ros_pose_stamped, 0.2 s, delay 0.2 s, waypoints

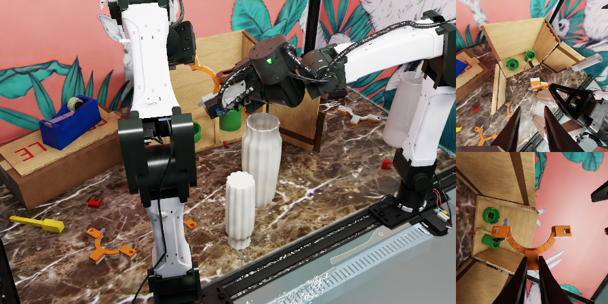R 281 36 300, 95 19 -26, 22 21 95, 19. L 290 128 364, 42 -55 -72, -56 -78 27, 37. Camera -474 480 797, 67 -40 -62, -51 -86 0
right_pose: {position: {x: 0.2806, y: 0.0359, z: 0.3000}, orientation: {x: 0.452, y: 0.652, z: 0.436, w: 0.425}}
right_gripper: {position: 0.0194}
left_pose: {position: {x: 0.2900, y: 0.1283, z: 0.3638}, orientation: {x: 0.896, y: -0.238, z: 0.295, w: 0.231}}
left_gripper: {position: 0.0367}

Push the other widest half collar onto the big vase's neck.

right_pose: {position: {x: 0.2636, y: -0.0121, z: 0.3200}, orientation: {x: 0.470, y: 0.699, z: 0.417, w: 0.341}}
right_gripper: {position: 0.0079}
left_pose: {position: {x: 0.2728, y: 0.1385, z: 0.3438}, orientation: {x: 0.858, y: -0.303, z: 0.337, w: 0.243}}
left_gripper: {position: 0.0476}
